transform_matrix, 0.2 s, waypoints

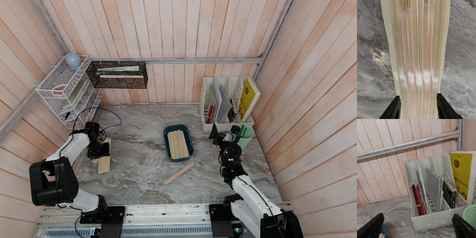R 333 -286 259, 100 -8 4, -7 -97 -21, 91. L 276 354 87, 10 4 -99, 22 -98 -1, 48. Camera -122 -53 885, 63 -1 -77, -2 -100 0
right matrix: -0.060 -0.069 0.996 0.333 -0.211 -0.974 -0.080 -0.286 0.976 -0.215 0.044 0.259; gripper: 0.091
left matrix: 0.970 0.220 0.101 0.276 0.217 -0.975 0.036 0.354 0.107 -0.013 -0.994 0.087; gripper: 0.048

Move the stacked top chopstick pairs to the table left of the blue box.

right matrix: -0.061 -0.068 0.996 0.333 -0.211 -0.974 -0.080 -0.286 0.976 -0.215 0.045 0.259
left matrix: 0.977 0.185 0.103 0.280 0.183 -0.983 0.022 0.358 0.105 -0.003 -0.994 0.055; gripper: 0.045
